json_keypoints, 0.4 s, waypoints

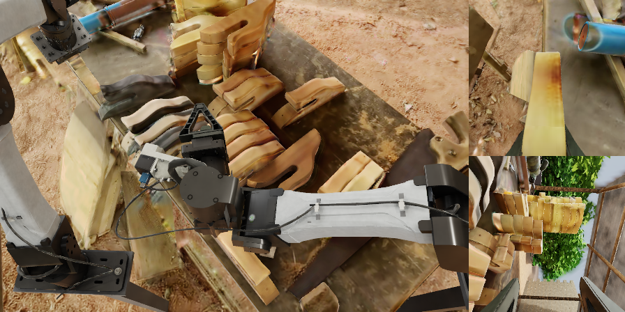R 229 170 178, 99 16 -1, 0 6 100, 63. L 473 517 91, 39 35 -85, 68 -74 1, 29. Camera -97 95 657, 47 3 -88, 4 -100 -2
{"right": {"points": [110.5, 150.0, 179.3, 228.6, 167.3, 136.4, 228.9, 172.3, 219.0]}, "left": {"points": [425.8, 474.3, 192.8, 489.6, 498.8, 91.2, 456.6, 534.5, 90.8]}}

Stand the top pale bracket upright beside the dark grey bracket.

{"right": {"points": [106.8, 149.5, 196.6, 224.7, 170.3, 154.4, 224.8, 172.5, 237.7]}, "left": {"points": [431.2, 469.4, 172.3, 481.6, 504.1, 68.5, 468.1, 518.8, 68.8]}}
